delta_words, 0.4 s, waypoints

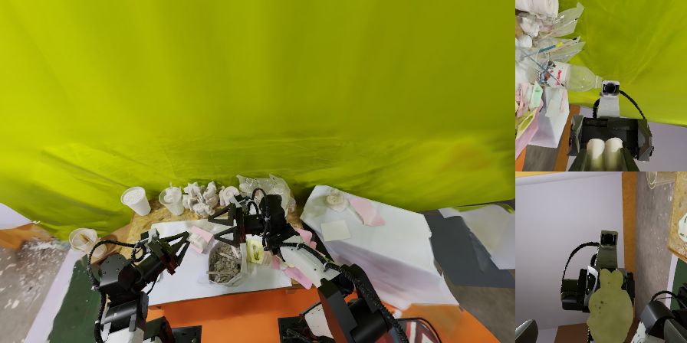R -131 600 296, -100 4 -9, 5 99 -11, 91. L -217 613 270, 64 9 77, -8 -98 18, 24. Camera 862, -1 76 65, 100 1 0

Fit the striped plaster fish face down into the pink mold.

R right 0 tipaway 0 open 1 L up 13 near 1 tipaway 4 tipleft 1 close 7
